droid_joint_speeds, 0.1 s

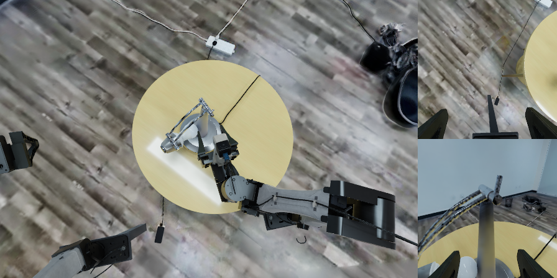R joints 65 91 29 63 59 -2, 277 -68 190, 99 11 1, 11 -99 2, 66. L joints 12 77 99 -85 6 11, 273 369 303, 46 -1 -89, -1 -100 1, 92. Camera 97 21 775, 26 -13 -96, -18 -98 8

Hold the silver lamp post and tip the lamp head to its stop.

[-0.14, 0.13, 0.13, -0.02, -0.16, 0.00, 0.29, 0.00, 0.00, 0.00, 0.00, 0.00, 0.00, 0.02]
